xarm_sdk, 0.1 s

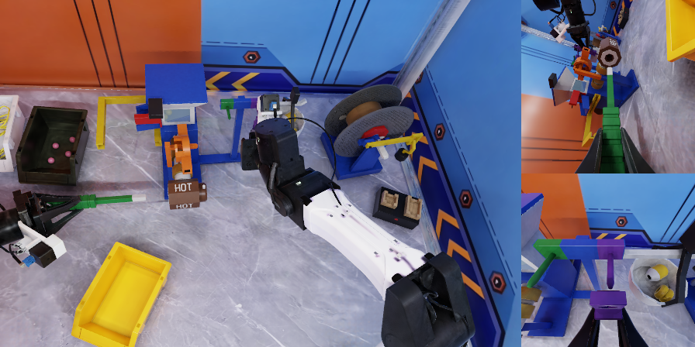R 478 -127 195, 87 8 -48, 9 -100 -1, 20. L 359 234 123, 42 -90 -14, -36 -3 -93, 20. Camera 6 2 847, 50 -16 -85, -9 -99 14
right.set_servo_cartesian([478.5, -126.9, 195.3, -178.7, -61.2, 3.8])
right.set_gripper_position(178)
left.set_servo_cartesian([359.2, 234.4, 123.1, -98.2, -19.3, -152.2])
left.set_gripper_position(180)

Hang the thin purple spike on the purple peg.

right.set_servo_cartesian([477.9, -128.0, 194.3, -179.4, -60.7, 4.3])
right.set_gripper_position(63)
left.set_servo_cartesian([358.9, 234.1, 123.4, -98.2, -19.2, -152.3])
left.set_gripper_position(65)
